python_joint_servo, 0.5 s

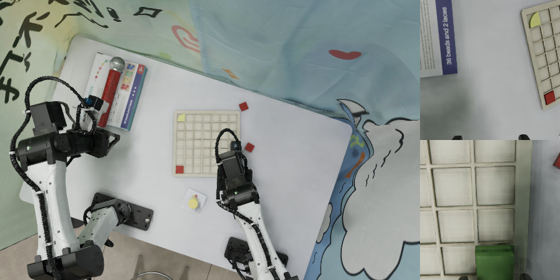R joints 36 88 48 -40 3 19, 233 -71 33, 18 7 -98, 30 -96 -1, 35. L joints 33 76 67 -76 26 29, 230 293 172, 31 -33 -89, 0 -94 34, 39. Camera 272 18 1034, 4 1 -100, 31 -95 0
right.servo_j([0.630, 1.537, 0.838, -0.690, 0.055, 0.327])
right.gripper.move(0.035)
left.servo_j([0.582, 1.325, 1.170, -1.330, 0.455, 0.507])
left.gripper.move(0.039)

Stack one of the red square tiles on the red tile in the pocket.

right.servo_j([0.468, 1.549, 1.013, -0.846, -0.029, -0.169])
right.gripper.move(0.044)
